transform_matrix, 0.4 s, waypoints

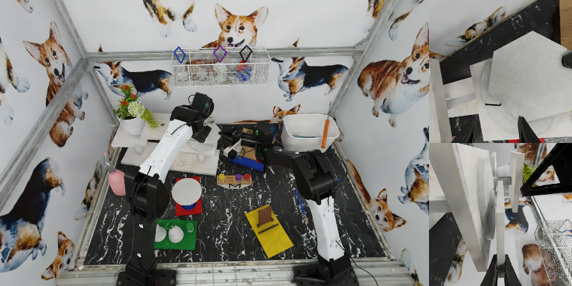R 516 28 185, 33 94 -1, 2 0 100, 7. L 485 132 234, 57 4 -82, -40 -86 -32, 44. Camera -129 67 884, 65 -1 -76, -3 -100 -1
right matrix: -0.944 0.016 0.330 0.516 0.330 0.001 0.944 0.028 0.015 1.000 -0.006 0.185; gripper: 0.007
left matrix: 0.717 -0.402 0.570 0.485 -0.515 -0.856 0.044 0.132 0.470 -0.325 -0.821 0.234; gripper: 0.044

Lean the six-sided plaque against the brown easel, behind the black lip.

right matrix: -0.936 0.077 0.344 0.510 0.348 0.049 0.936 0.011 0.056 0.996 -0.073 0.180; gripper: 0.000
left matrix: 0.716 -0.402 0.570 0.485 -0.515 -0.856 0.043 0.132 0.471 -0.325 -0.820 0.234
